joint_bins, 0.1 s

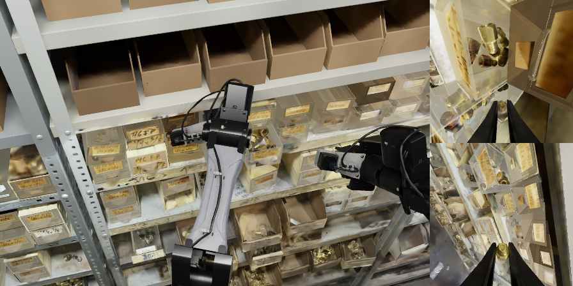R joints 16 61 72 -40 4 -64, 323 -162 290, 86 19 -48, 52 -31 80, 21. L joints -26 112 129 -59 -20 -109, 487 81 279, 77 2 -64, 64 2 77, 17. Camera -183 255 979, 65 -17 -74, -25 -97 0

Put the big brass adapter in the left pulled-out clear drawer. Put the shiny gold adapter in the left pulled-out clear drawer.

128 128 128 128 128 128 0 128 128 128 128 128 128 100
